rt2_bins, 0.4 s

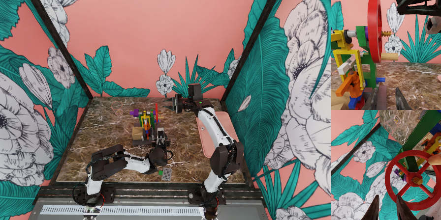R 401 -64 318, 27 90 -35, -72 -5 -69, 25. L 305 -40 191, 100 8 5, 8 -100 1, 28. Camera -122 -60 910, 63 -1 -78, 1 -100 2

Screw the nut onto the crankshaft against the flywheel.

0 131 126 124 125 130 129 137 128 135 127 131 134 126 179
